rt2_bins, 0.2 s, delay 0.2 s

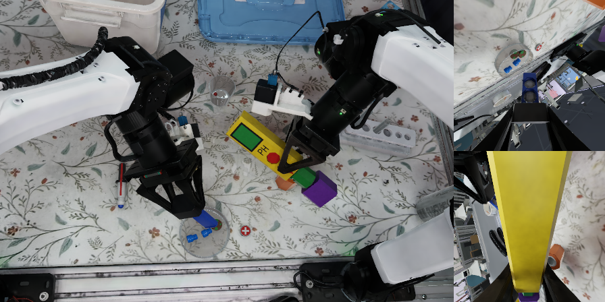R 192 -167 120, -41 49 -77, 74 -32 -60, 35. L 124 -6 113, -66 -46 -59, 3 -81 59, 44. Camera -1 3 694, 34 -12 -93, -4 -99 11

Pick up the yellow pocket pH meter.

0 128 128 128 128 128 128 255 137 130 128 124 99 126 255
